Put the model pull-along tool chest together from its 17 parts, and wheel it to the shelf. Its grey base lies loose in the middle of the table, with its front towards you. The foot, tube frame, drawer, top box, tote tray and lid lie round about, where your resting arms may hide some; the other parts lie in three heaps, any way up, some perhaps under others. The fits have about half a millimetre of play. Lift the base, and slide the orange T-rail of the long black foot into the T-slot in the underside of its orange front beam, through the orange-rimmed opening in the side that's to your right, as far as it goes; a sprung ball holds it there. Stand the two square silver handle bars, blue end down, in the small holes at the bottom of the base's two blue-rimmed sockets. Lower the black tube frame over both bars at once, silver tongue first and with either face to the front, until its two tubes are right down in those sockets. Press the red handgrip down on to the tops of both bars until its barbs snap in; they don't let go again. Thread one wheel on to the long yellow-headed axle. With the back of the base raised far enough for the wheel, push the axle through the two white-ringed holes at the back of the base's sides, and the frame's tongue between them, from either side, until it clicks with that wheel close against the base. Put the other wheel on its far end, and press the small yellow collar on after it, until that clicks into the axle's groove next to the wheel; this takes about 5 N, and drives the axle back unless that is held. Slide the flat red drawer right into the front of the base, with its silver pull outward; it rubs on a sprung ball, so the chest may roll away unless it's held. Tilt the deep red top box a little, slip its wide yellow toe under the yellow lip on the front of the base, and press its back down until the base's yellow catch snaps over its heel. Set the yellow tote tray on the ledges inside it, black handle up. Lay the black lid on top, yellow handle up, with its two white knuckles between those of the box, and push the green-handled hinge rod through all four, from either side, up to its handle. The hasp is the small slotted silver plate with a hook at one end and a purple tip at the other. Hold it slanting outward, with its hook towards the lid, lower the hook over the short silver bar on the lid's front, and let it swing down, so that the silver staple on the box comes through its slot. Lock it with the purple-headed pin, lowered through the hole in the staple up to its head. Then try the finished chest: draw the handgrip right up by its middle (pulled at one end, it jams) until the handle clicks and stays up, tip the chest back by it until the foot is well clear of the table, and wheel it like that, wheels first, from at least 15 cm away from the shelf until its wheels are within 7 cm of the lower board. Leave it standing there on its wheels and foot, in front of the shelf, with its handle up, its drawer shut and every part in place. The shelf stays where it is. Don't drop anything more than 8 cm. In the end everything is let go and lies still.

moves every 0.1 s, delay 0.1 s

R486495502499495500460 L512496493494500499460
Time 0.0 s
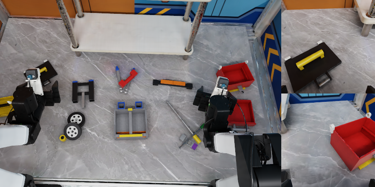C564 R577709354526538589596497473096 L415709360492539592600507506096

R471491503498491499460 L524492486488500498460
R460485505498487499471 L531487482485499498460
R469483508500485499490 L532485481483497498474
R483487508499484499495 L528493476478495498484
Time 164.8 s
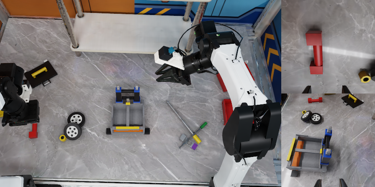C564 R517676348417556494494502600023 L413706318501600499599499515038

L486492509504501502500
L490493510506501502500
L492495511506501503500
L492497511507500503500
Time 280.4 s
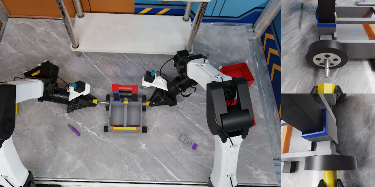C564 R514717342428564475501538593016 L465717342592540500499501400022

L507502500
L508501501
L509501501
L511499501
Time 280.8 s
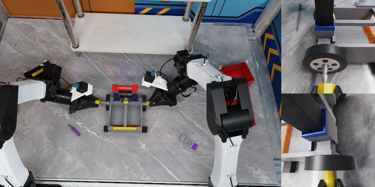C564 R514717342428564475501538593016 L467717342592540499499500400022

L514498501501500500490
L515497500500501499490
L515497499
L514496499
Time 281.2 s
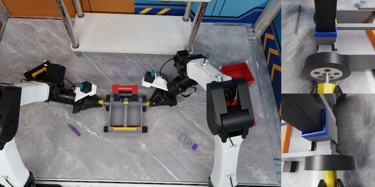C564 R514717342428564474501537593016 L471717342592540499499500400022

L511496499
L513496498501502498490
L515495498502503498490
L516495497502503498490
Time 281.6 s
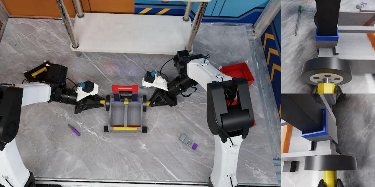C564 R515717342428564474501538593016 L472717342592540499500499400022

L515495497501503498490
L511494497501502497490
L511494497501503498490
L511495497502503498490
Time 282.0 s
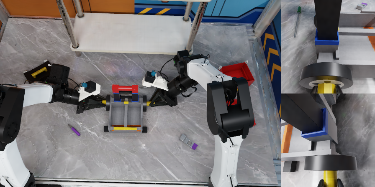C564 R515717342428564474501538593016 L474717342592540499500498400022

L511495497502503498490
L511495497502503498490
L511495497502504498490
L511495497502504498490
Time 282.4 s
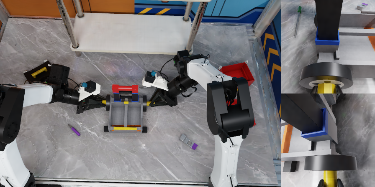C564 R515717342428564474501538592016 L474717342592540499500498400022

L511494497503504498490
R499500501500500500522 L506497498501502499514
R499500500500500500522 L501500500500500500512
R499500499500499500516 L501500500500500500508
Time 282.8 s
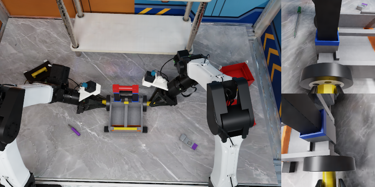C564 R514717342428565475502537593028 L474717342592540499500498400028

R501500497
R508491499 L494498501
R515483502498499500500 L489495502
R525475502498501499500 L485492502
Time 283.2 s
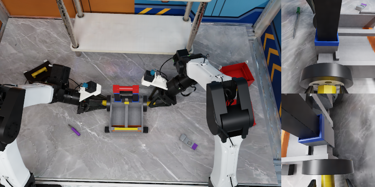C564 R514716343428565475501537593036 L474717341592540498499498400033

R534472500498503498500 L483490504501499501500
R530479495497502498500 L487491506
R531483489499507496500 L479486505
R533486484501513494500 L471481503
